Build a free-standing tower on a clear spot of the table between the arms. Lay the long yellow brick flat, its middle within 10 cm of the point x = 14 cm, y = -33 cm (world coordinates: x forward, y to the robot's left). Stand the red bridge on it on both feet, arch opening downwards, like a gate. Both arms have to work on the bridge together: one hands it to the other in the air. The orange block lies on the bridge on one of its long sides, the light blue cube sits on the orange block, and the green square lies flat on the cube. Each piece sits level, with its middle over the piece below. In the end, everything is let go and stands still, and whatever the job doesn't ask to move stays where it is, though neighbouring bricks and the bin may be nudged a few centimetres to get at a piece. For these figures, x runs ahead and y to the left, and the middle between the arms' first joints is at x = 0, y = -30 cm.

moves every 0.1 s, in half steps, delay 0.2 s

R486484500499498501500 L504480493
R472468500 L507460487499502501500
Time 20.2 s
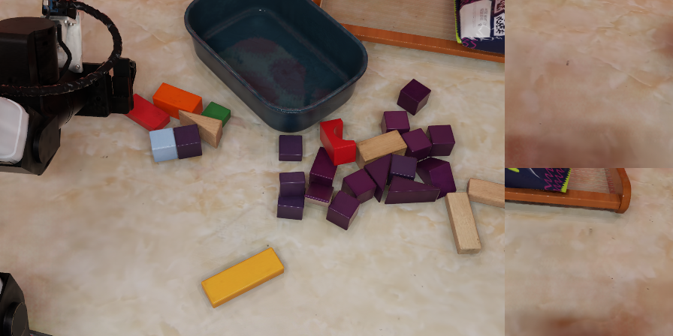C558 R613664359533544583594484471093 L448665400515551585599493487094

R455448502493490501500 L511440480494508503500
R452434505493488501500 L514430477490512507500
R446434505486486503500 L516434473483514508500
R438444499479482504500 L519446465477518511500
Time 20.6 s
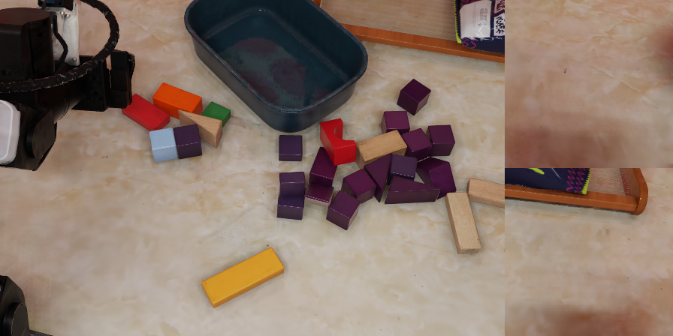C558 R607658359528546584596483477093 L449656399516550585599495485094

R428460495473480504500 L522460456472520511500
R424466491472480505500 L522468451472520511500
R432478488473482504500 L522478454473518510500
R431480487476482504500 L523476449474518508500
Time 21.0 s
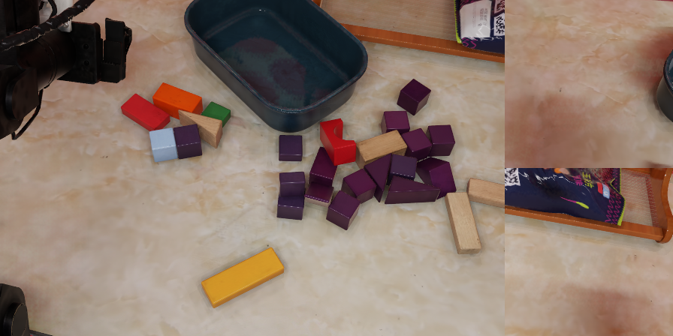C558 R596648361518553583598483490093 L451644396519555581598498479094

R427478488476482504500 L526472446477518508500
R419472492477482505500 L527464445480518508500
R417468495480482505500 L530460439480520508500
R417476495480482505500 L530460434479520510500
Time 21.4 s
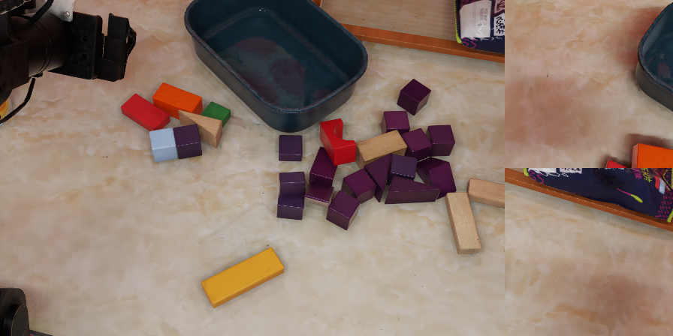C558 R583645360507563577599484504093 L454639390522563574596500471094

R419488492477482505500 L532464430479520510500
R419492492474482505500 L533468420476520510500
R418488494474482505500 L533470414476518513500
R417484495477482505500 L533472411474518514500
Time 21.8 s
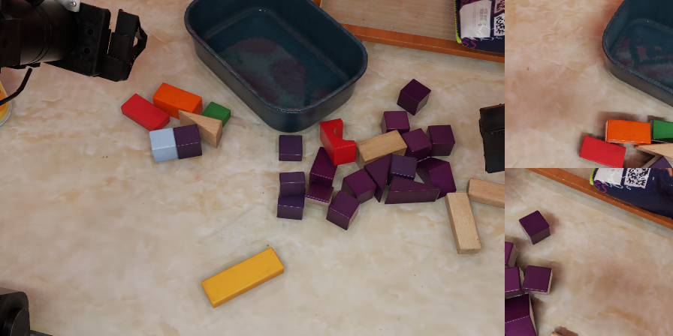C558 R569642361497570571597486517093 L460631381527569567592501462094

R414484495477482505500 L530472408474516514500
R414486492477482505500 L525474408474516514500
R415486491477482505500 L521476410474512514500
R444490491482488504500 L508486434480506511500
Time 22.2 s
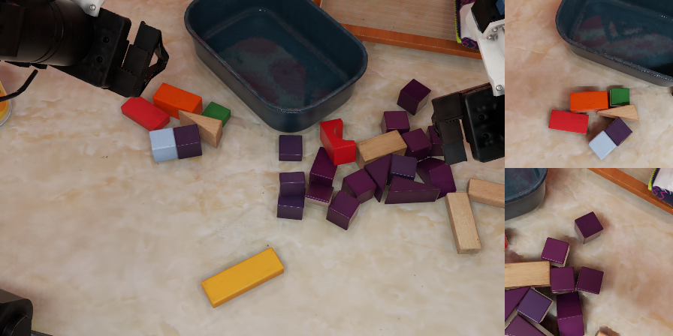C558 R555639361488577563595490530093 L468625369531576557586502450094

R452492491484490504500 L505488439483504511500
R458492491484492504500 L503490446484504510500
R452490494486490503500 L507484448486504508500
R453488495487490504500 L506484455487504507500
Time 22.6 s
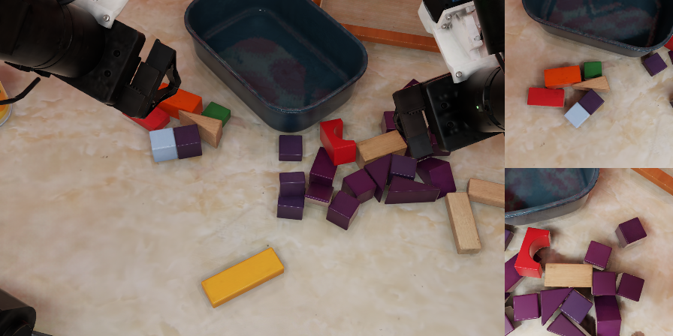C558 R546638361483581556592494538093 L472622360531582548583502444094

R462490495489492503500 L502490462489502508500
R477492494491496503500 L497496475490498507500
R479494496494498503500 L496498479491498506500
R480494497494498503500 L496496482491498506500
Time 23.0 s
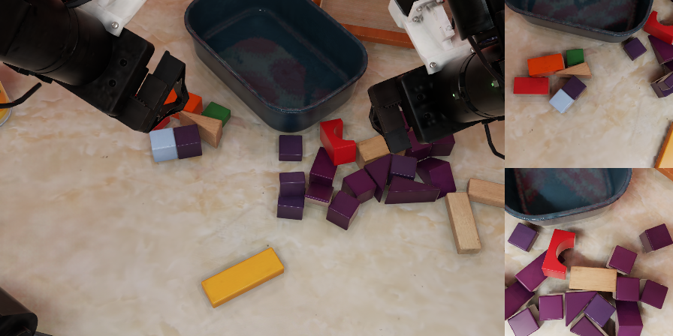C558 R540637360479584551590496543093 L474620354531584544580502440094

R477490500494498503500 L500492480493500504500
R476488501494496503500 L503490480494500506500
R476490498494496503500 L502492479494500506500
R477492497494496503500 L499494482494500506500
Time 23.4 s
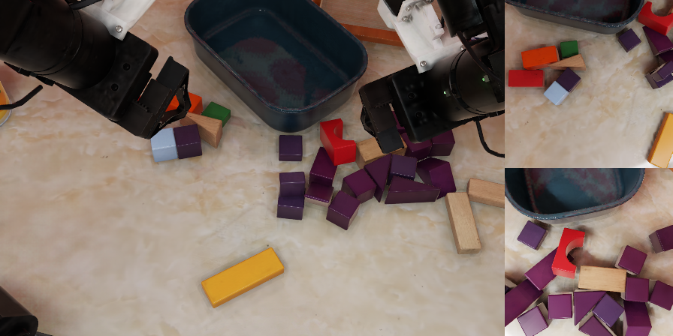C558 R538637360478584549589497545093 L475619352531586542579501439094

R483494497 L496496487496498504500
R489494500 L493496493496496504500
R492494500 L494498494
R493492501 L493496496
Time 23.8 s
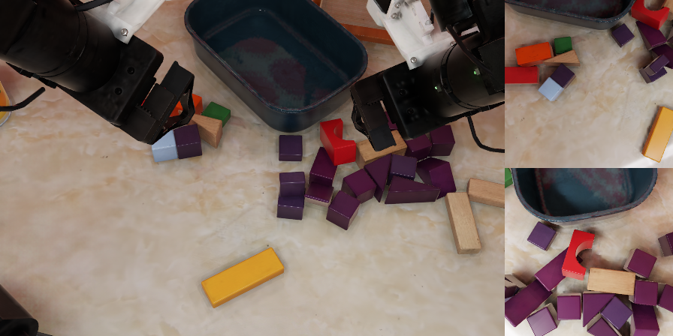C558 R536637360477585547589498546093 L476618350530587540579501438094

R493492501 L494498494
R493492501 L493496496
R493494501 L496498496
R496498499
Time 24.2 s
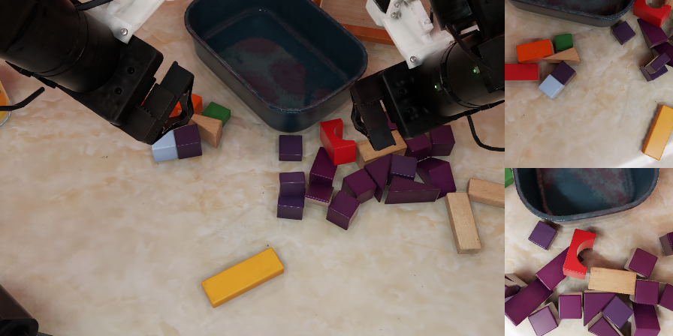C558 R536636360477585547589499547093 L475618350529587540579502439094

hold
hold
hold
hold
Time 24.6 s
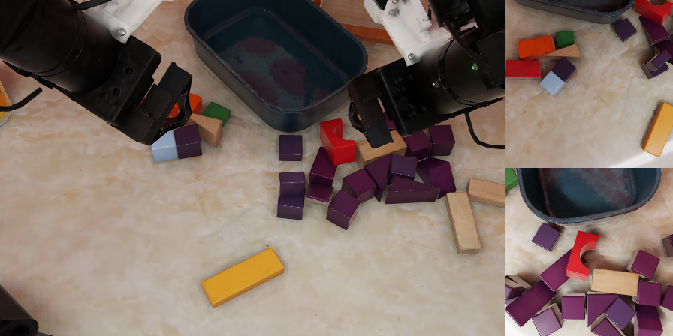C558 R535636360476586546589500546093 L475618350528588539580502440094

hold
R491506506494506497491 L511512489499506501492
R484514507489510497491 L521524476496512504492
R480524508483514494487 L533544459491518508488
R486532503480516491491 L536562451487520513492
R493528501482516490495 L531562455489518514495
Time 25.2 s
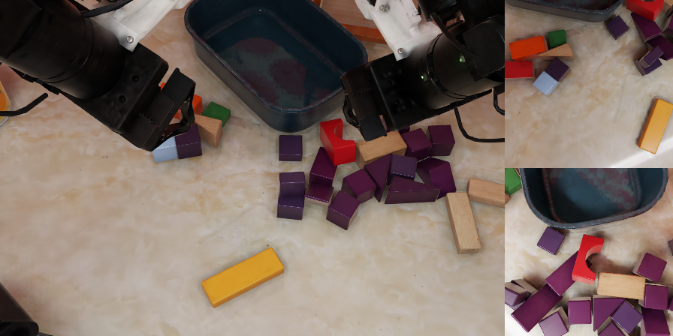C558 R532637361477587543589502545081 L478620346529588536575502434083

R499528501483518489491 L531562458489518514492
R501528501483518489491 L534562458489518514492
R503528500483518489500 L534562458490518513495
R506534500482518487491 L536566459489518514492
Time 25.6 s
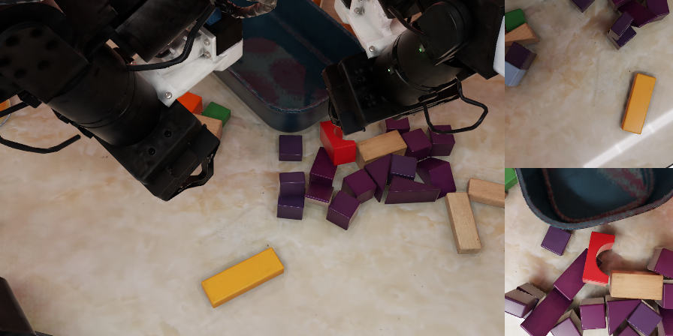C558 R528641363482591536592503538068 L484629337526593527566503425072

R507534499482518487491 L533570462490518513492
R509534497482516487500 L531568466490516513495
R511532497482516487491 L524566473490516510492
R513530496483514489491 L521556482490512507492
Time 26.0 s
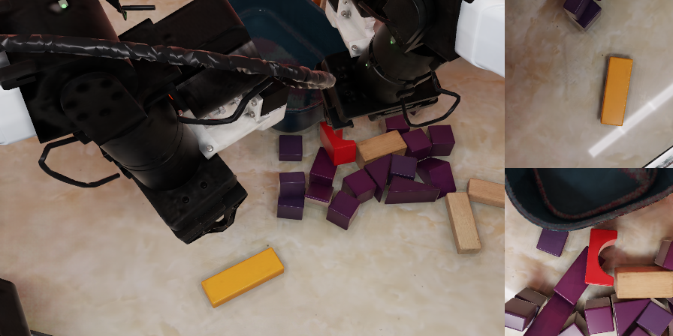C558 R527645364488595529595503531060 L490639330521596518556504417065

R514526494486512489500 L517550486491512506495
R516524493487510490500 L514544486491512506500
R514520494490508490500 L510538487493512504500
R513518496492506491491 L504534490493510504492
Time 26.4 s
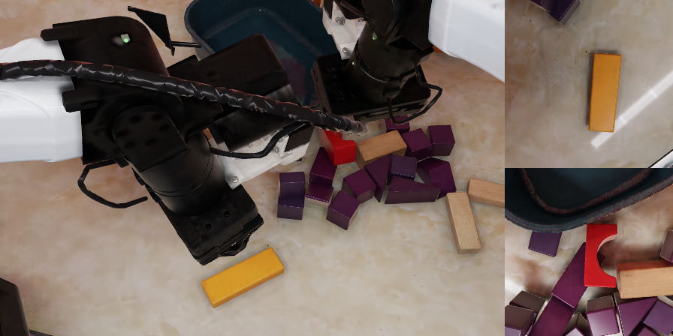C558 R526649364492597522597502525051 L493646329518597514552503415057

R514518497494504491491 L500532492494508503492
R514518497496504493500 L499532493494508503500
R513518499499502493500 L499534493496506504500
R513520499499502493500 L500534494496506504500
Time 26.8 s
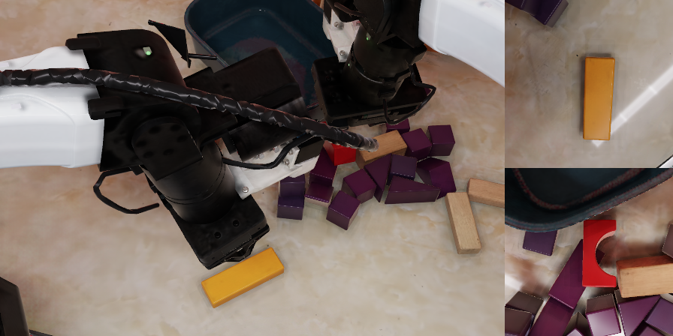C558 R526650364493598521597502524043 L494648329518597513550502413050

R513520499499502493500 L497528494496506504500
R513520499499502493500 L496522493496504504500
R514520497497502491500 L494516494496504501500
R514522497496500493500 L493516493494504503500
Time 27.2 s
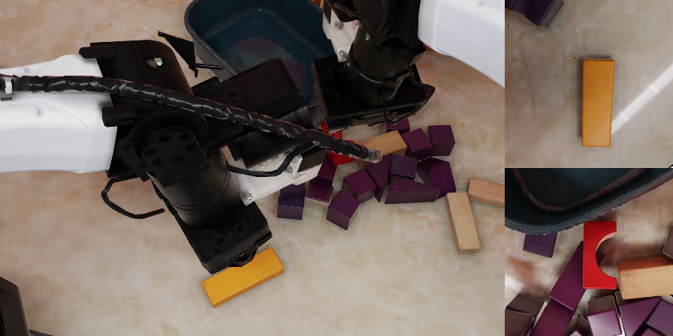C558 R526650365492597521597502523043 L495651329518598513549503413050

R516522496496500493500 L492516491496504504500
R516520496497500491500 L492516491496504504500
R513516496499500493500 L492514494
R510510499 L494508497
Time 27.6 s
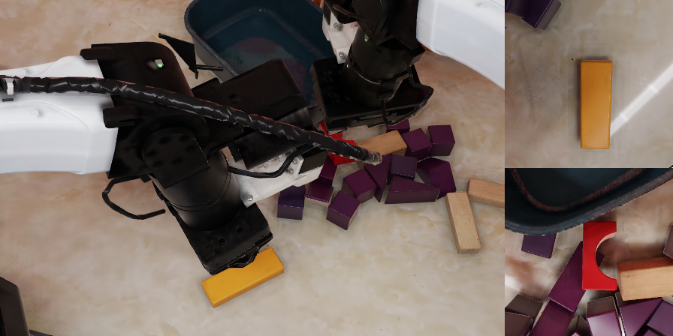C558 R527652364494598520597502523043 L495652328517598512548502412050

R506504500 L499504499
hold
hold
hold
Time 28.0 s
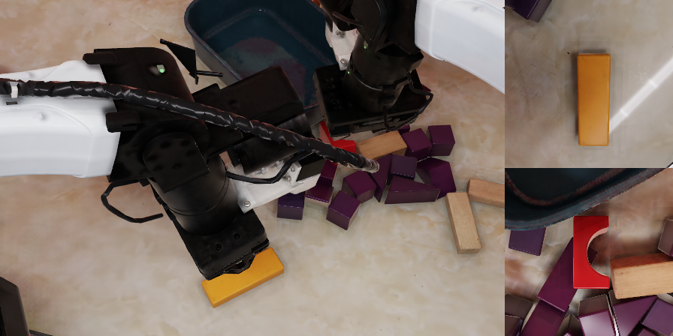C558 R528653364496598520597499523043 L494653328517598511547501412050

hold
R500514503496498496500 L503518500
R497526506493496490500 L506534500
R499544510492496486500 L510558501
R497546511492496486500 L517564506
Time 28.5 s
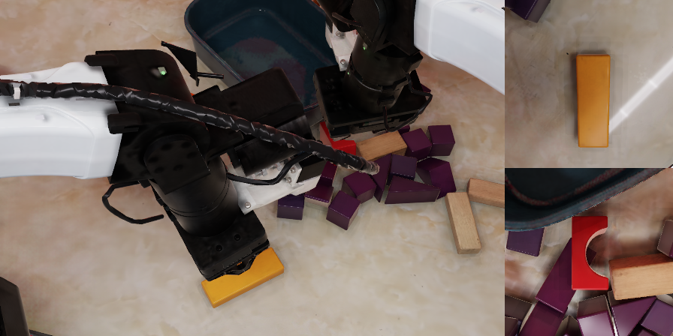C558 R528655364498598519597498523043 L494655327516598510547502412050

R497526506496496490500 L518544507
R497516506500496494500 L524536510503498492500
R494508506 L525530512503498492500
R496512507 L521534510503498494500
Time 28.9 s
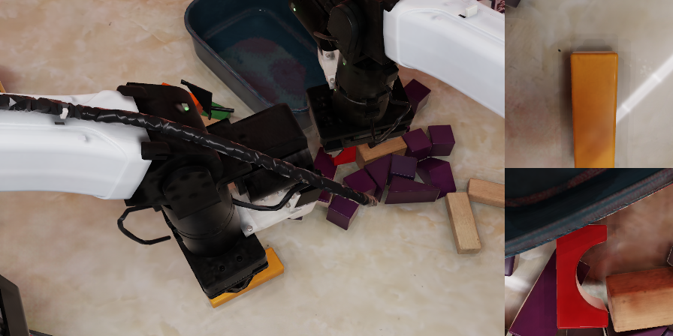C558 R528664366504599514597493524043 L495665328514599509547502412050

R496514504 L517526506
R497518500 L514520506503498494500
R499518501 L514516506503498494500
R499516501 L511516506
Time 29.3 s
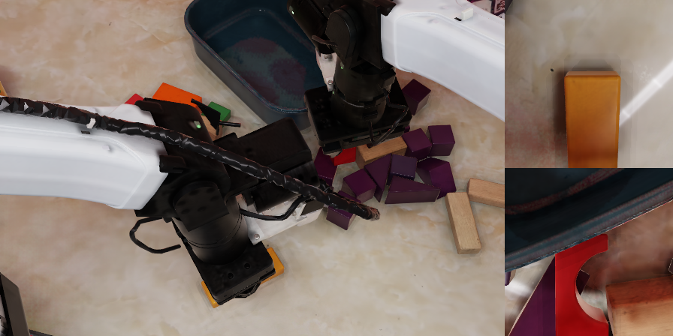C558 R528666366504599515597492525043 L496670328515598510547502412050

R499516501 L510516507
R499512501 L508512506
R499514501 L508514506
R499514501 L507514504
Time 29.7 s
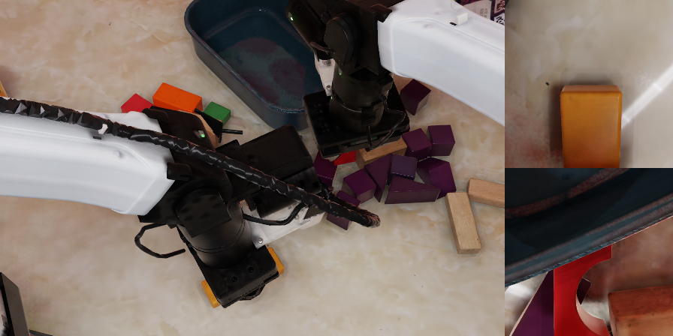C558 R528668367504599516597492525043 L497673329516598510547502412050

R500512500 L506512503
R500508500 L506506503
R500504500 L504502501
L503500503
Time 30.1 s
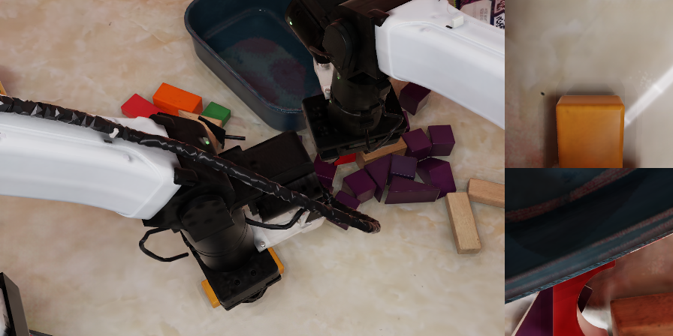C558 R528669367504599516596492525043 L498675329516598510547501412050

hold
hold
hold
R501502499499500501474 L500500500500498500468
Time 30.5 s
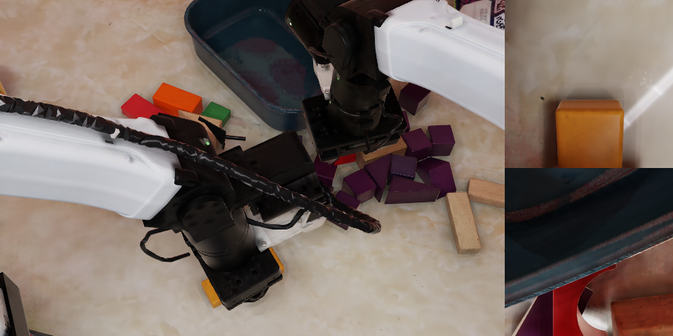C558 R528669367504599516596492525043 L498675329517598510547501412050

R501502499499500501474 L500500500500498500468
R499502499499500501486 L500500500500498500482
R496502496499500501489 L500500500500498500489
R496502496499500501489 L500500500500498500489
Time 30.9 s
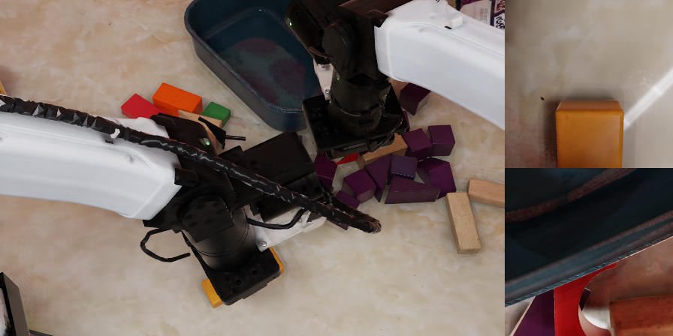C558 R528669367504599516596492525028 L498675329517598510547501412029

R497502497499500501489 L500500500500500500489
hold
hold
hold
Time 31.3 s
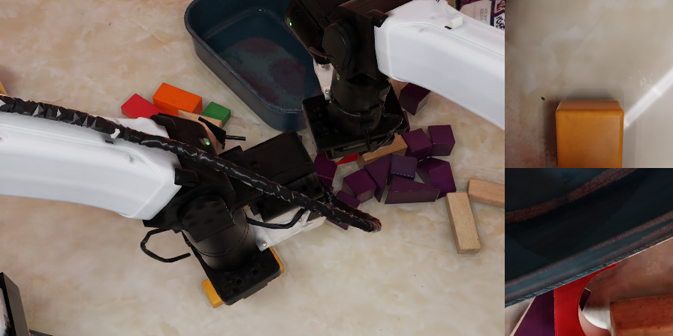C558 R528669367504599516596492525028 L498675329517598510548501412029

hold
R510478490
R519458482
R530432476
R538406471
R545382475
R534396486506500503490
R535402490517506509490
R534408492527510516490
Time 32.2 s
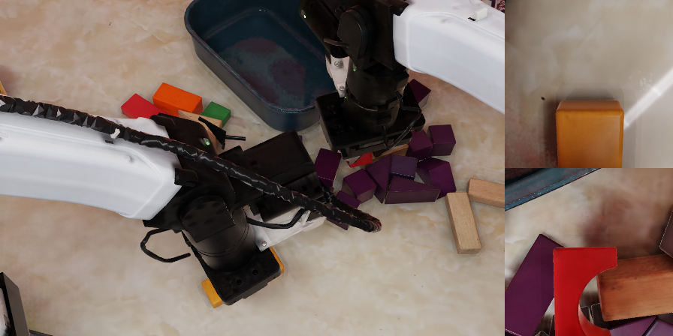C558 R533661362505599512596492526028 L498675329517598510548501412029

R540416486537516520490 L500476500
R537418495546522527490 L500454500
R528428506549524527490 L506424500
R520438514548524529490 L511398500501498496490
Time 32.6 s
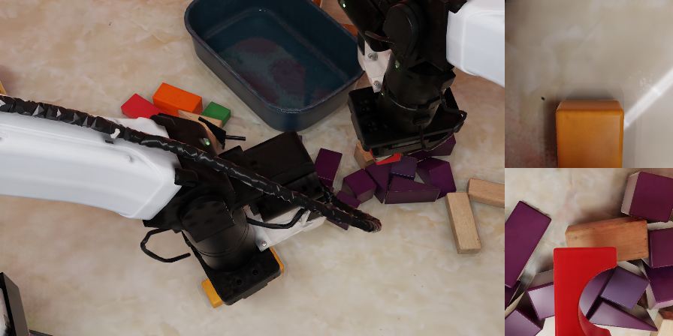C558 R540654357501598519598495520028 L497674329515598510548501412029

R514444520545522526490 L513392499
R517446517545522526490 L524408485
R520444514546522527490 L538426473499496501490
R518442516545522526490 L540446472499494504490
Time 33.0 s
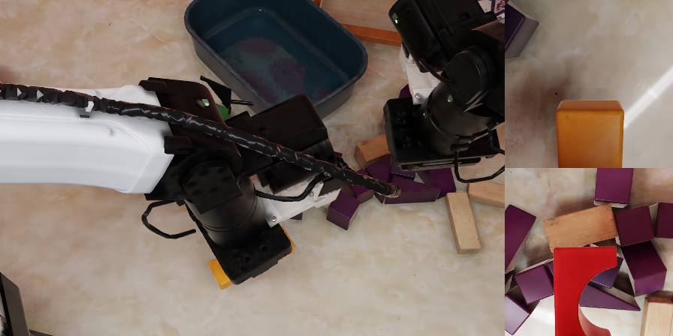C558 R545653354494594533599502510028 L502660329519598511547501412029

R518440519545522526490 L537496478500492506490
R515440519546522527490 L528536486500490506490
R518444516545522526490 L528556489501490504490
R511444520538516519490 L521540496503492500490
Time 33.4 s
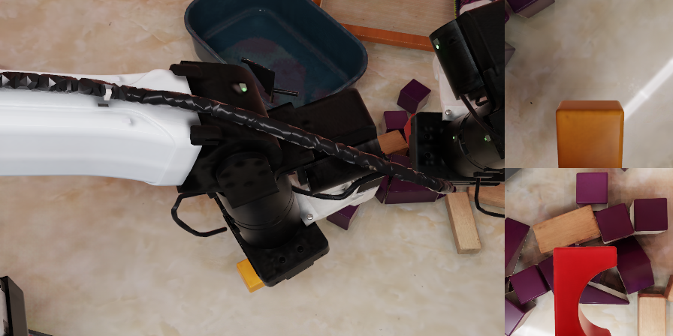C558 R548652352489588546599511503028 L508657324517598509547500412029

R511442523538516519490 L520532500504492496490
R514444523538516519490 L518528504504494493490
R520450514537518517490 L516534504503494494490
R518446516535518516490 L513532504503496497490
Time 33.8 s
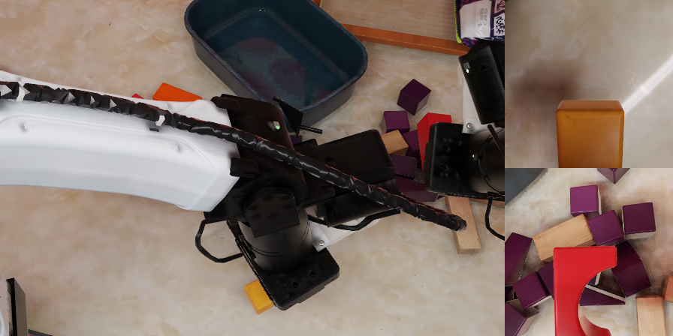C558 R551651350486582555598517498028 L510664323515598509549501413029

R513444521534516514490 L513524504504496496490
R514446520532516513490 L514516503504498496490
R517448517531514512490 L511512503504498496490
R520446514531514512490 L508512503
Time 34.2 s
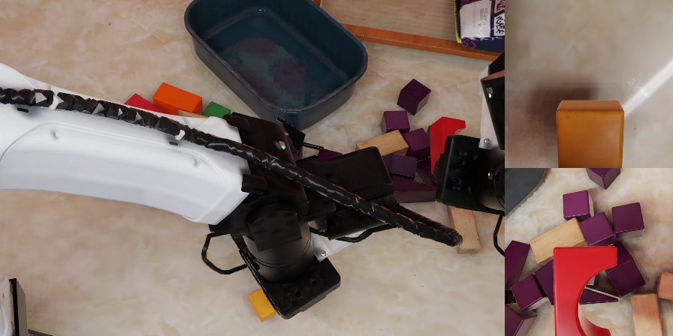C558 R553650349485577562597523495028 L511670323515598509550501413029

R523446514530514513490 L506512503
R523446514530514513490 L504514501
R515450516527512510490 L504508501
R507452518523510509490 L503504503
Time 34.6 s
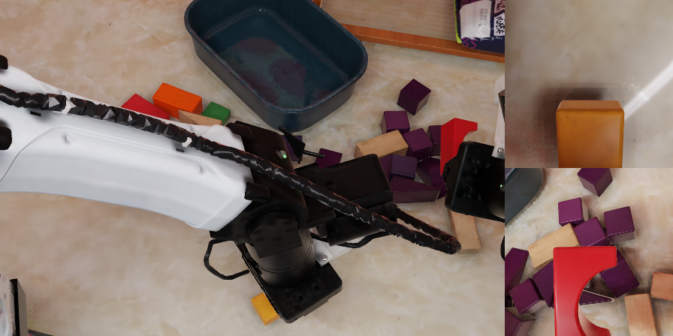C558 R555650348485573567596526493028 L512672323516598510550500413029

R504452521521508507490 L504500504
R504454518520508506490 L503500503
R504454518520506506490
R504456518518506504490
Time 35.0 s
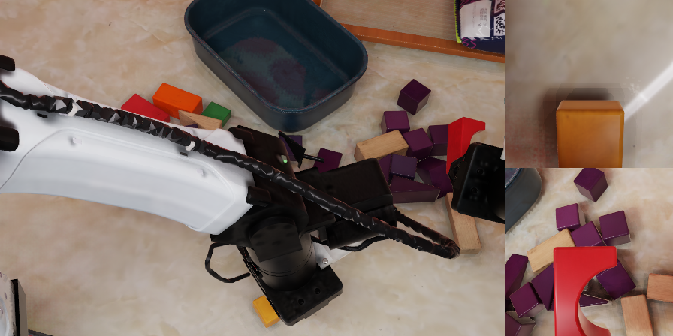C558 R556649348485572568596528492028 L512673323517598510550500413029

R504460516517506503490
R504472513511504503490
R503484509507502501490
R501492504
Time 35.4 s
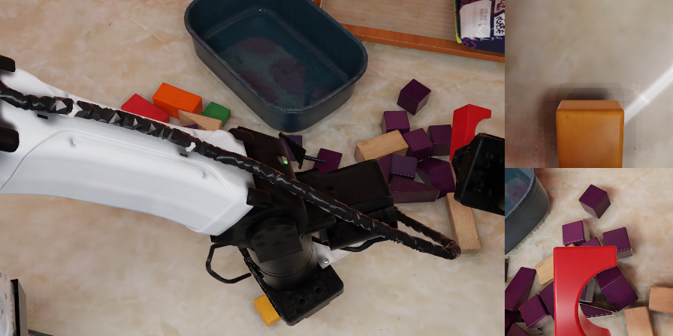C558 R556644350486566573595530492028 L512673323516598511551501414029

R500496503
hold
hold
hold
